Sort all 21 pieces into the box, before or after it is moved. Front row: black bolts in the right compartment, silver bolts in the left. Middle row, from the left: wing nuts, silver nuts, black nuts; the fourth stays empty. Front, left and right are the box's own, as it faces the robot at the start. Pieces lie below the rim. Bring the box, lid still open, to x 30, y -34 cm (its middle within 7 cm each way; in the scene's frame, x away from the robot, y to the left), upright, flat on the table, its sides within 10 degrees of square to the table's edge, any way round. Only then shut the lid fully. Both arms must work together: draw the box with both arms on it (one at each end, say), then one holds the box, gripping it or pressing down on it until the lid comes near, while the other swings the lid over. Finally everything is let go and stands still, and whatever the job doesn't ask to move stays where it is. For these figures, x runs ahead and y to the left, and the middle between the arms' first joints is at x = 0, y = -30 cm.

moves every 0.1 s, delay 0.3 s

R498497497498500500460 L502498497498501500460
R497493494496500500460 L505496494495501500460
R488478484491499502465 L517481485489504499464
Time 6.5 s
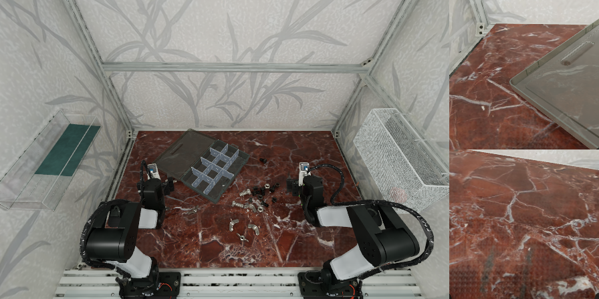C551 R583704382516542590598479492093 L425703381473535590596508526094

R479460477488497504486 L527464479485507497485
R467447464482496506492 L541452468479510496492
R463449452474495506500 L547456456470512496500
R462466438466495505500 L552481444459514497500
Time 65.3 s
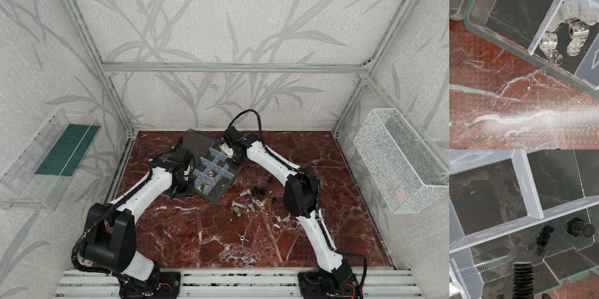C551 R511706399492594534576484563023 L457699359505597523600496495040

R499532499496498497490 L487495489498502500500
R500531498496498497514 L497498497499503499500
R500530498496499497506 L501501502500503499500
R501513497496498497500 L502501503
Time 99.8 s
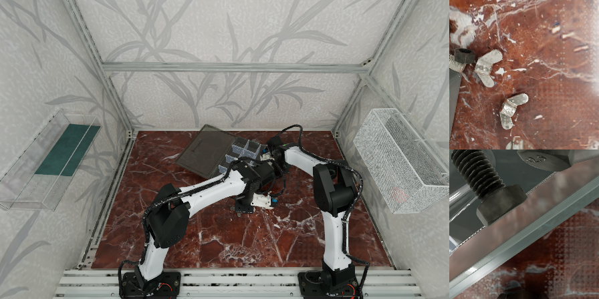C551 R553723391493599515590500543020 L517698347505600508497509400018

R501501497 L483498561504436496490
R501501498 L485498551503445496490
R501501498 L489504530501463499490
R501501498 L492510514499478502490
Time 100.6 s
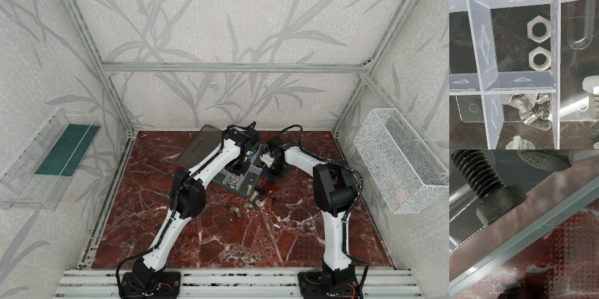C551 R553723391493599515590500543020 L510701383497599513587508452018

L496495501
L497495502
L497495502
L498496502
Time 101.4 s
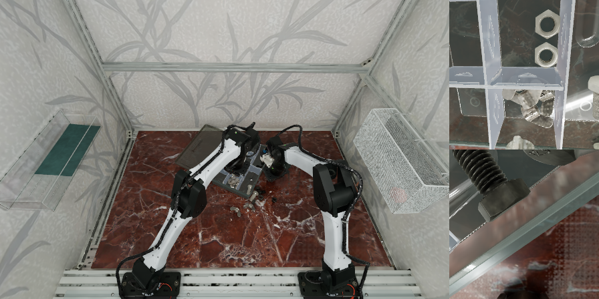C551 R553723390493599514590500543020 L509701383495599512589510455018

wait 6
L502511500499501500490
L502521501
L502532501498502501490
L501537500498502501490
L503529502
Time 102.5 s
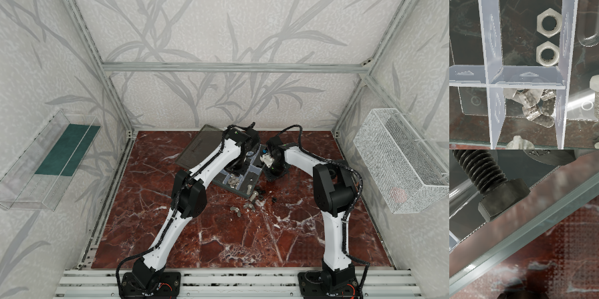C551 R553723390493599514590500543020 L509702383495599512589510456018

L504524503
L504515504
L504510503
L502507501
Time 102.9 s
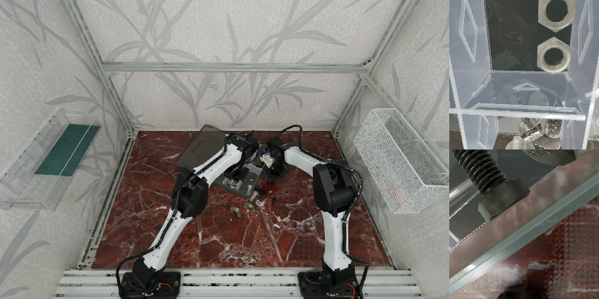C551 R553723390493599514590500543020 L508712382492599508589511455018

L501504500500502500490
L501502500500501500514
L500502500500501500506
L500502500500501500506
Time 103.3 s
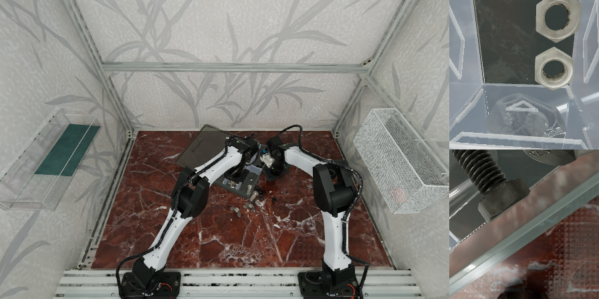C551 R553723390493599514590500543020 L509716382493599510589511455018

L500502499
L500487499501500499500
L500473498502499498500
L493456486502488496500
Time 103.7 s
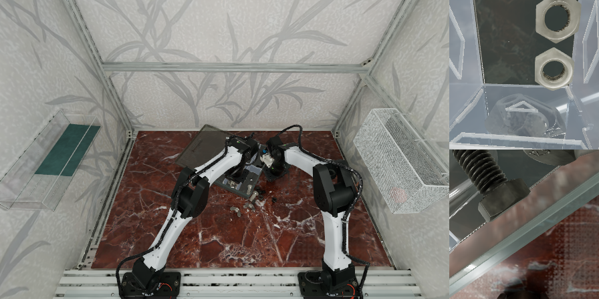C551 R553723390493599514590500543020 L509716382493599510589511455025

L488440476502477494500
L483439462502459490514
L483444454503445486514
L481464445500436485508
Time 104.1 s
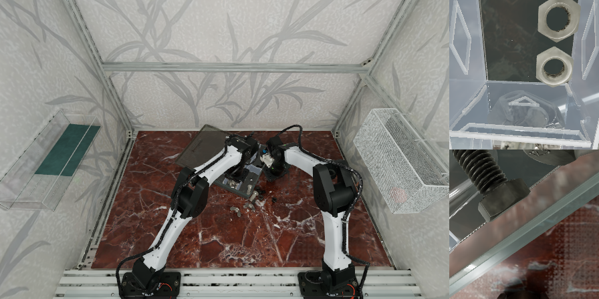C551 R553723390493599514590500543020 L508713382493599510591510459025

L484481445499432485500
L486493449498434486500
L488497454498437488500
L495501468498453491500
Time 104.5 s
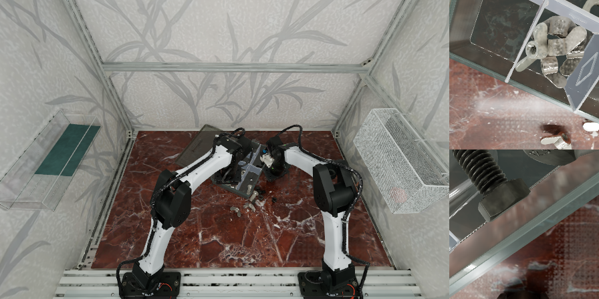C551 R553723390493599514590500543020 L500699367495600508600504506038

L499505479498467494500
L503504489498481495500
L502501492498489497500
L503496493499494497500
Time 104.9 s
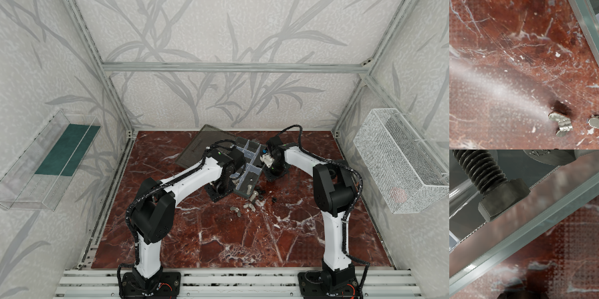C551 R553723390493599514590500543020 L494700354497600505583500556038

L502496493499496497500
L502496493499497498500
L501496493499498498500
L501495494
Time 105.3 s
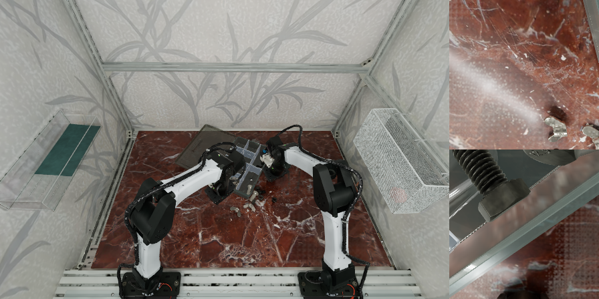C551 R553723390493599514590500543020 L494702353498600505576498565038

L500495495
L499496497
L498498498
L498500498
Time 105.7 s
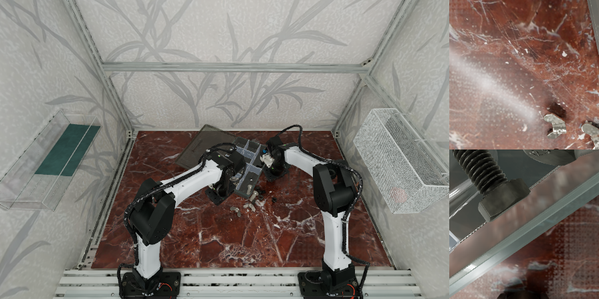C551 R553723390493599514590500543020 L495701352500600504574497567038

L498501499
L499501499
hold
hold
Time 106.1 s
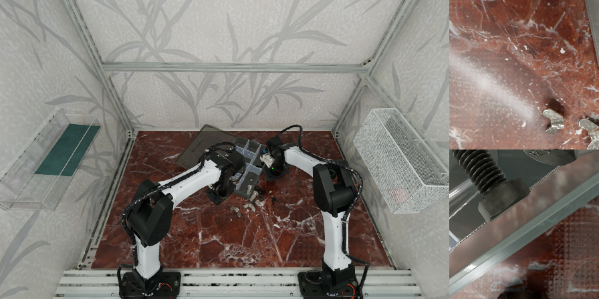C551 R553723390493599514590500543020 L495700352501600504574496567038

hold
hold
R500484501501500500490
R500467501502501501490
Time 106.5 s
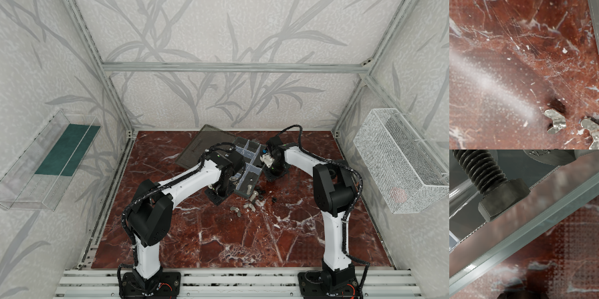C551 R553723390493599514590500543020 L495700352500600504574497567038

R500440499
R499414501504500501490
R496412508506498502490
R494422507507496503490
R476443521512483504490
R458458537518470506490
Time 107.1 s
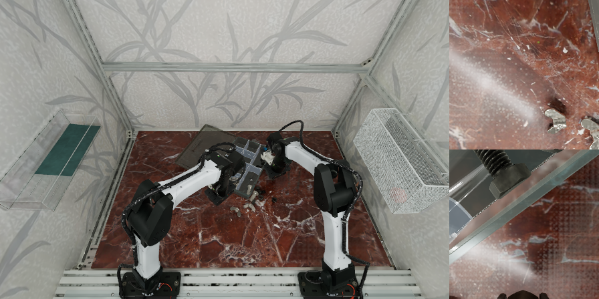C551 R553715389495599509590501543020 L495700352500600504574497567038

R436468555525457507490
R423478561528450506490
R434483548524456505490
R449481536520465504490
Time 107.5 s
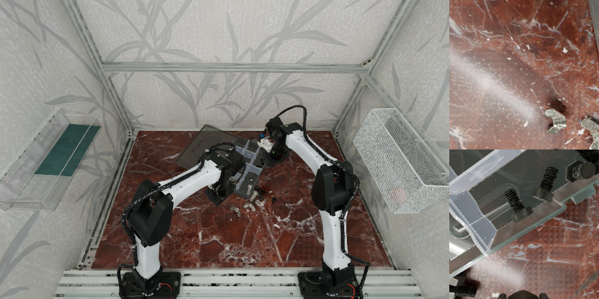C551 R548702398491598517583498555020 L495700352500600504574497567038

R471480521513478503490
R483481516509487503490
R489480508507492503490
R491479504506495504490
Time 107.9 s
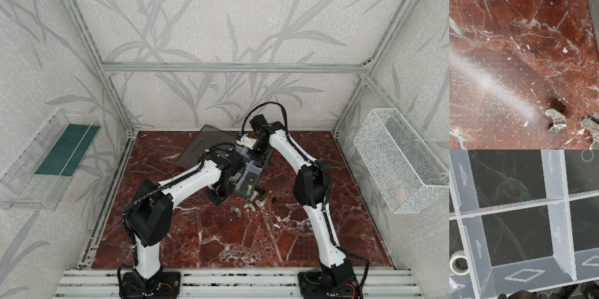C551 R531707411480595524556490582020 L495700352500600504574497567038

R492475504506496504490
R491475504506497504490
R491474505506497505490
R491474505507497505490
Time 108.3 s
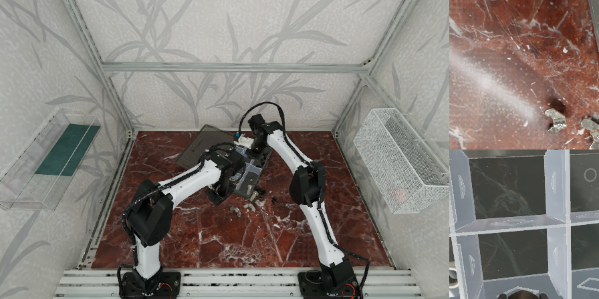C551 R529708413480595524551489585020 L495700352500600504574497567038

R491475505507498504490
R493477505506499504490
R495478504506499503490
R496479503505499503490
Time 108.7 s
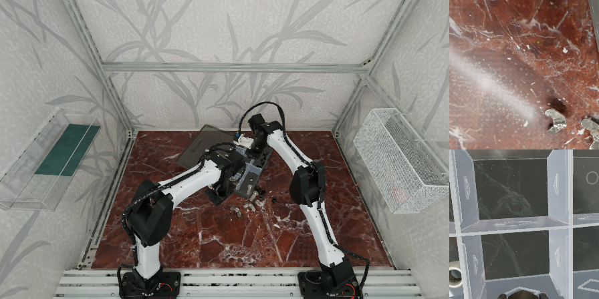C551 R529708413478595524550489586020 L495700352500600504574497567038

R497481503505500502490
R499490501
hold
R501509499
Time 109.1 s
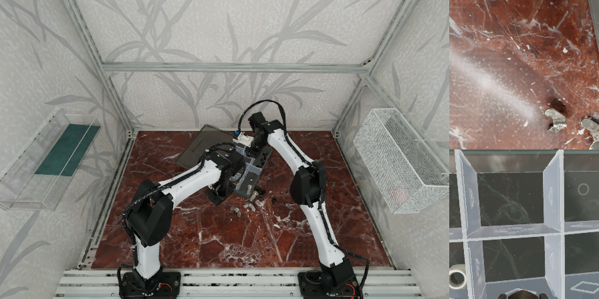C551 R527704414476593528549487586020 L495700352500600504574497567038

R502511498497501498490
R502509499497501499490
R502509499
R502509499
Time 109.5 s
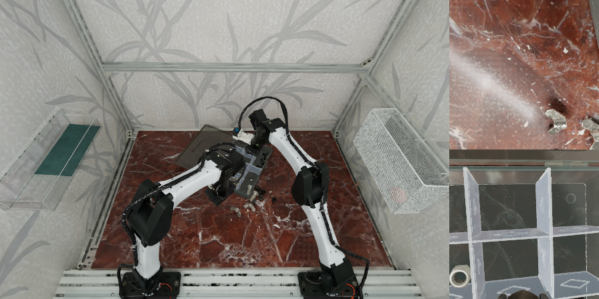C551 R527700414474592531549485586020 L495701352500600504574497567038

R501508500
R501508501
R501507501
R501505500
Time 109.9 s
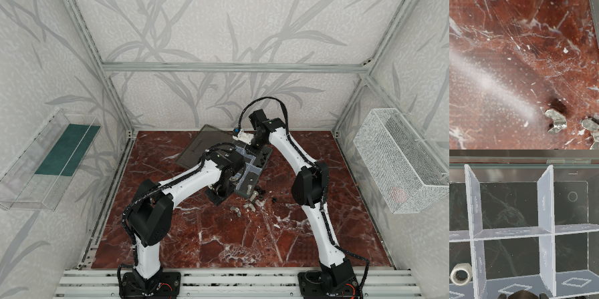C551 R527700414475592530549485586020 L495701352500600504574497567038

hold
hold
hold
hold
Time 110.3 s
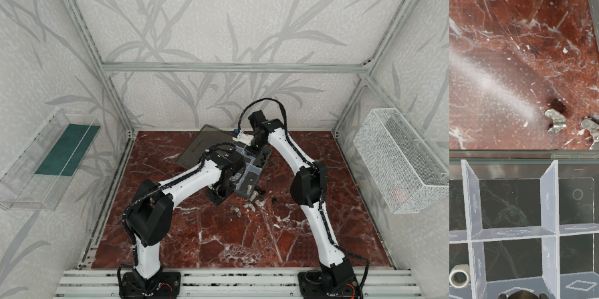C551 R527702414475593529549486586020 L495701352500600504574497567038

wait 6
R498499507508500498490
R495500514515501497490
R493507515518501495490
R488502517521500495490
R486500518518499498490
R488504516512499499490
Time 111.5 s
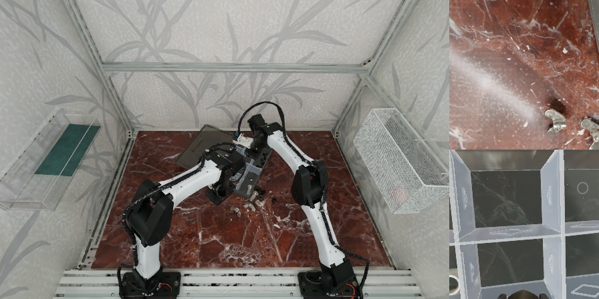C551 R528709414479593530549484586020 L495701352500600504574497567038

R493500514508500500490
R496502511506500499490
R497504507504500499490
R497505505503500499490
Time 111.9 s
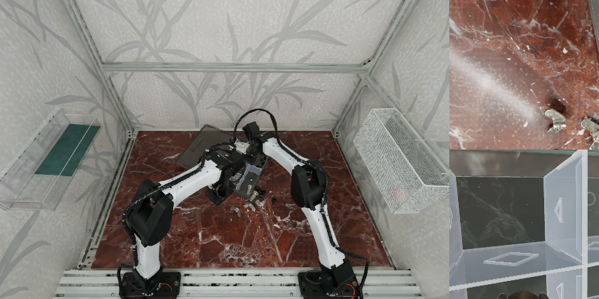C551 R525714416482590539548474584020 L495701352500600504574497567038

R497506502502499499514
R498507501501499498506
R501495497
R503483492
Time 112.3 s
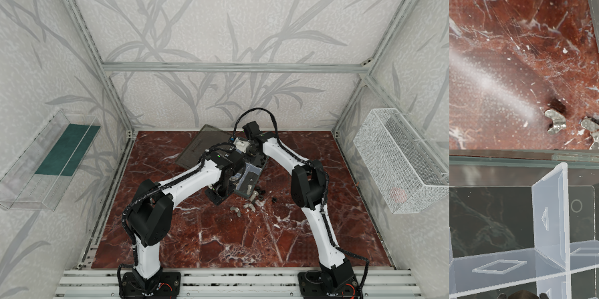C551 R524713418481589542549471583021 L495701352500600504574497567038

R511465481497504500500
R518446470494509502500
R529441451488524506500
R537445437483537510500
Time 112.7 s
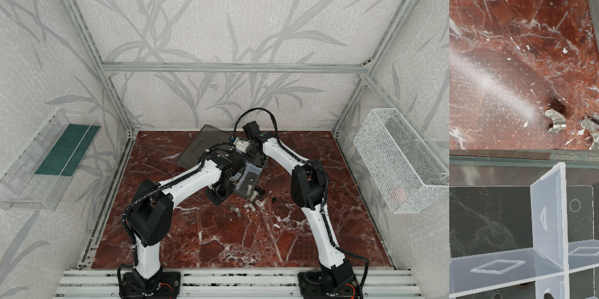C551 R525713417482589541549471583026 L495701352500600504574497567038

R546467421477550511515
R549487414472559510515
R549500413471564508509
R548502416472566505500
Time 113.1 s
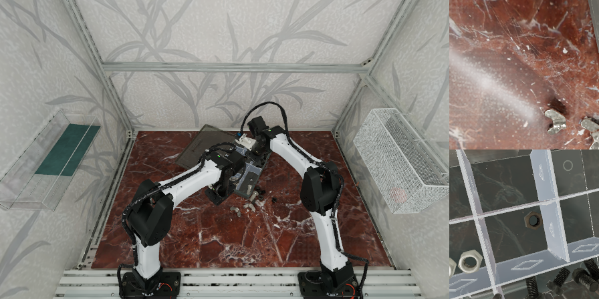C551 R531699404485592535567483573029 L495701352500600504574497567038

R543511425477563503500
R538520433482559502500
R528526450486544499500
R520527467489530498500
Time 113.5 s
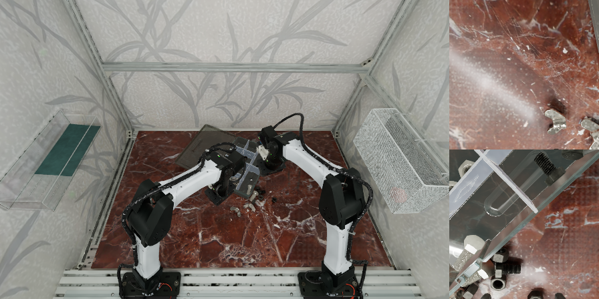C551 R545700379495599515597501525040 L495701352500600504574497567038

R509514486495518499500
R506506493498510500500
R505502494498505500500
R505502493498503500500
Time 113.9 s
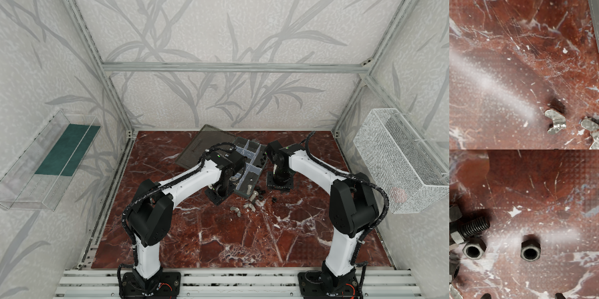C551 R552707364500600501599500484040 L495701352500600504574497567038

R506502492497502499500
R506502491497502499500
R505500493
R504499494
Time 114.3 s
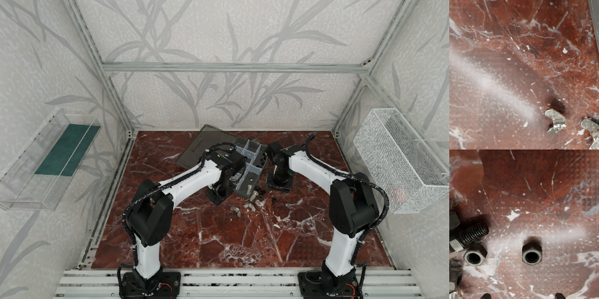C551 R552708365499600502598501479040 L495701352500600504574497567038

R502498496
R501497497
R501497498
R501497499
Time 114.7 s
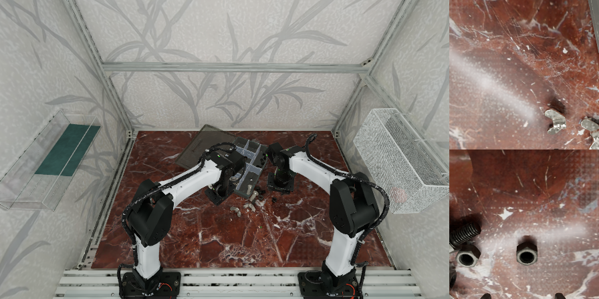C551 R553709364500600500597500477040 L495701352500600504574497567038

hold
hold
hold
hold
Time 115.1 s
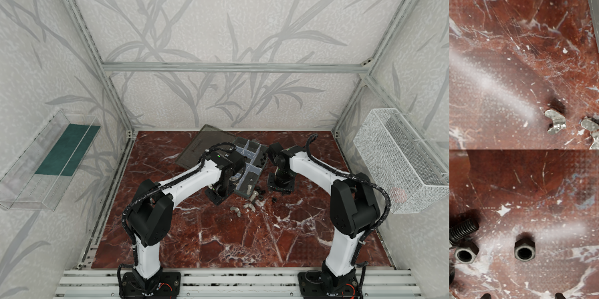C551 R553708363500600499597500477040 L495701352500600504574497567038

R500508501
R499516501501499500500
R499525501
R498530504
R497529507
R496528509
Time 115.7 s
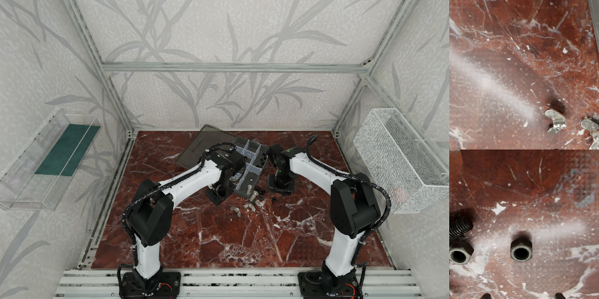C551 R554711362500600498597499477040 L495701352500600504574497567038

R497526508
R498526506
R498524505
R498522505
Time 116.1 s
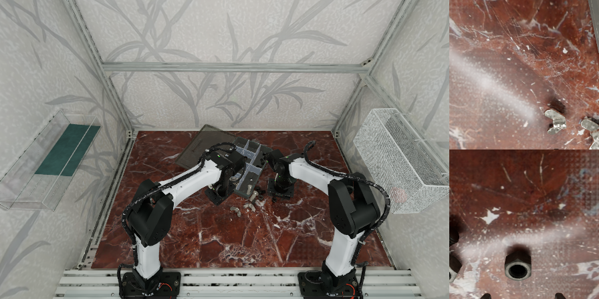C551 R554717361499600500597501477040 L495701352500600504574497567038

R498518504
R499515503
R499513503
R499512502
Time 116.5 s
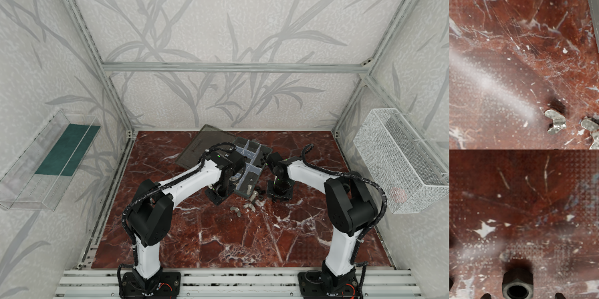C551 R554721362499600500597501477040 L495701352500600504574497567038

R500511502498499499488
R500511501498499499488
R500507500498499499473
R500501501499499499479
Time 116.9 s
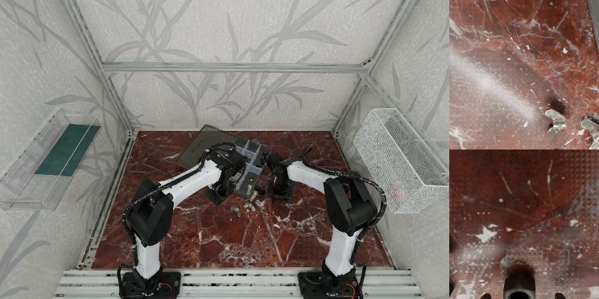C551 R554722362499600501597501477038 L495701352500600504574497567038

R499484502500499500489
R497469505502498501489
R492442513503490504489
R486418521506482506490
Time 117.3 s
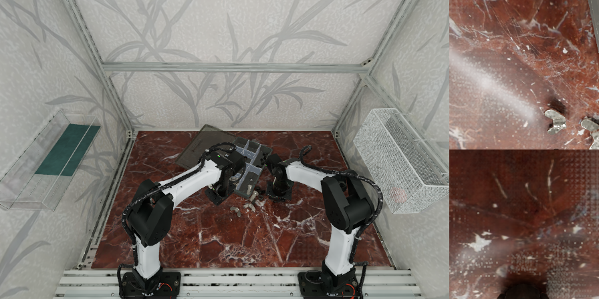C551 R554724362500600499597500477020 L495701352500600504574497567038

R473419543510463511490
R464433556513447514490
R455462569518434513490
R450489576522427511490
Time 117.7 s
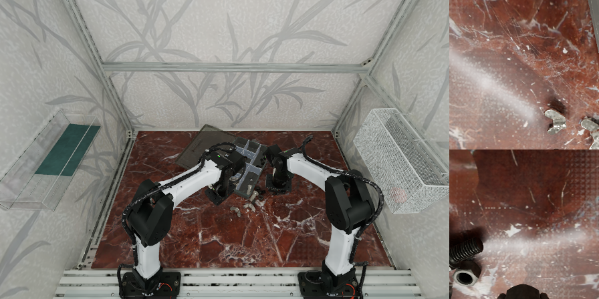C551 R551710368497600503599504486020 L495701352500600504574497567038

R449501573525427508490 L508499503500498498500
R448496572529429509490 L517498505501495497500
R458489557527443508490 L535506504499490497500
R468488540523456507490 L548516499496485498500
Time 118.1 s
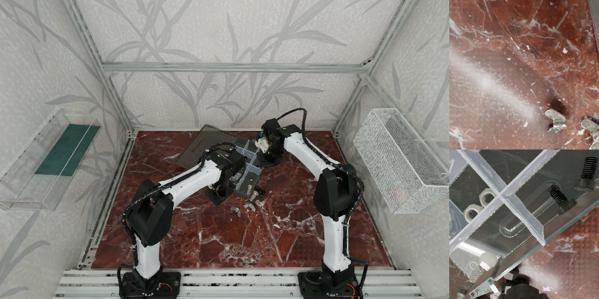C551 R539699392479597514589513544020 L495700352500600504574497567038

R482497515513472504490 L541522494494486500500
R489504505506484503490 L526523490493488502500
R493503501503491503490 L508513491495491501500
R494501502502495503490 L502503495497493500500
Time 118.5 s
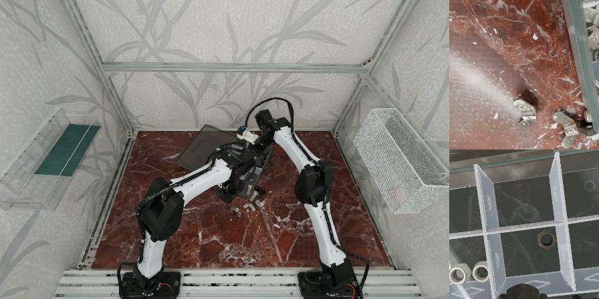C551 R527701411463591521554503584020 L506703354502600505570495571038

R494500502502497503490 L499499497498495499500
R494497503502498503490 L498499497498497499500
R494497503502498503490 L498499497498498499500
R494495503502498503490 L499499497
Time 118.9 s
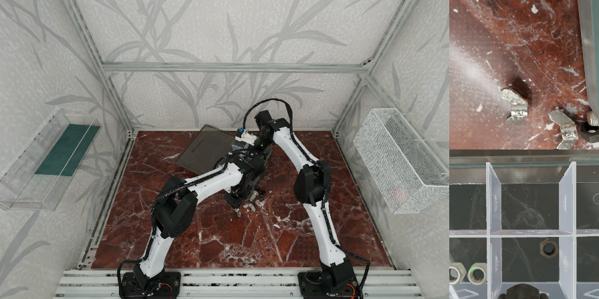C551 R527703412461590519546501589020 L511708352500600502565499576038

R495496503502498503490 L499499497
R496496503502499502490 L498499497
R497497503 L498499498
R498498502 L497499498
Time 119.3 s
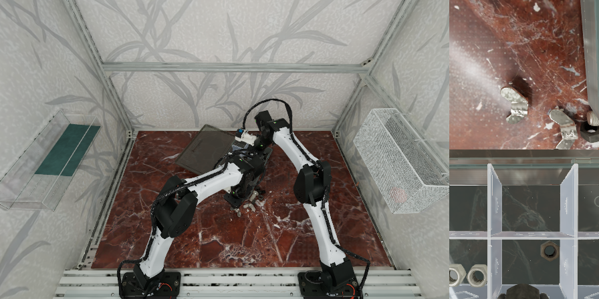C551 R526703412460590519545501589020 L511708352501600501564499577038

R499498501 L497499499
L497499499
L497499499
L498499499
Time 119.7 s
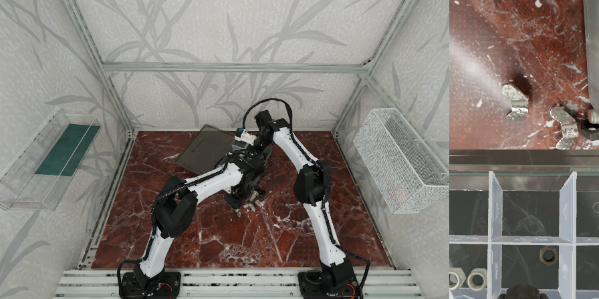C551 R525703412459589520544500590020 L512708351501600500563499577038

L499498500
L500497500
L500497501
L500497501
L500498501
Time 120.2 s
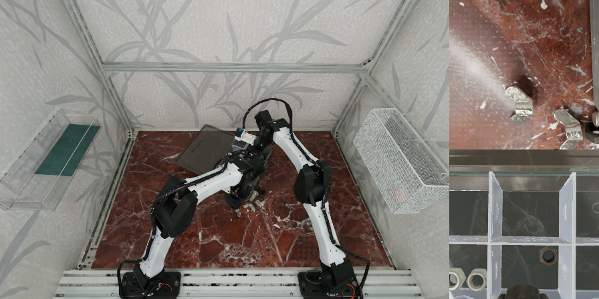C551 R525702412459589520544500590020 L511708351500600500563500577038

hold
hold
hold
hold
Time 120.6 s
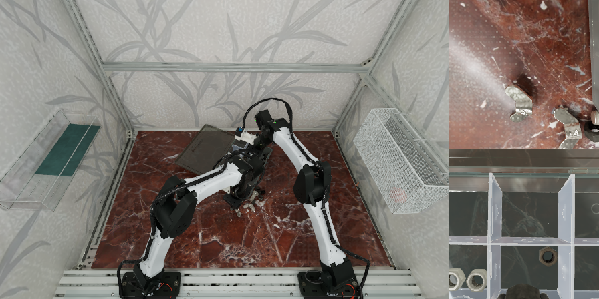C551 R525702412459589520544500590020 L511707351501600500563500578038

R498509503
R495518505
R492527507
R491532507
R492529505
R492526502
R492522499
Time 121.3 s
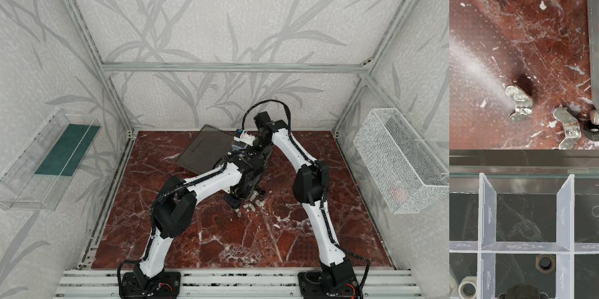C551 R525706414458588521544500590020 L511707351501600500563500578038

R492520497
R494517495
R495514494497501499490
R497512494497501499514
